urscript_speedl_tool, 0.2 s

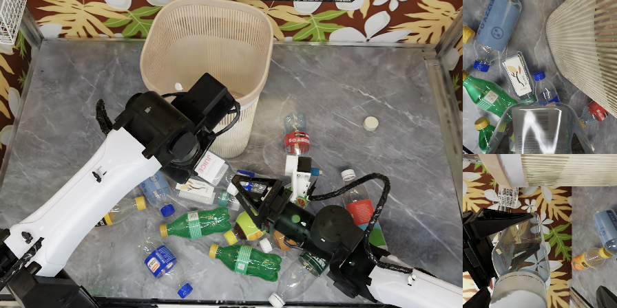R 20 683 244, -83 6 56, 9 100 3, 83. L -76 670 308, 0 95 31, 54 -26 80, 52. Camera 912, 1 91 42, 100 -1 0

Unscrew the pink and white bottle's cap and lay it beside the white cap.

speedl(in_tool([-0.001, 0.000, -0.002, 0.00, 0.00, 0.00]), a=5) # right
rq_move(65) # right
speedl(in_tool([0.000, 0.000, 0.000, 0.00, 0.00, 0.00]), a=5) # left
rq_move(224) # left
